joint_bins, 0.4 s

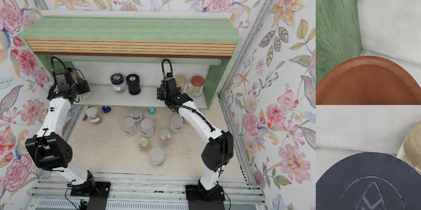R joints 30 102 100 -32 21 14, 477 -100 297, 84 8 -53, 9 -100 -1, 87. L joints 13 96 94 -29 -5 -4, 488 431 310, 81 28 -51, 33 -94 1, 86. Camera -116 -58 891, 63 2 -78, 3 -100 0

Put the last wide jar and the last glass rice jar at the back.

124 174 190 111 129 129 126 124 165 172 122 122 123 121
